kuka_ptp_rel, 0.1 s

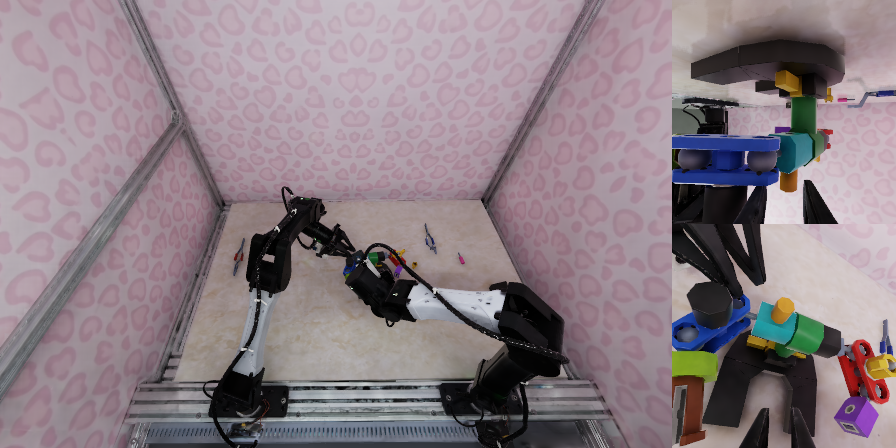R joints 57 95 58 -19 42 15, 306 -41 122, 79 -2 -61, 29 -87 39, 15. L joints -17 144 128 -81 62 -81, 404 24 111, -32 -83 -46, 93 -36 0, 25. Camera -133 67 872, 66 0 -75, -1 -100 -1

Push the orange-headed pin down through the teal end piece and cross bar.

R: GRIP(13.7)
L: PTP_REL {A1 -0.01, A2 0.00, A3 0.01, A4 -0.01, A5 -0.07, A6 -0.01}
L: GRIP(25.6)
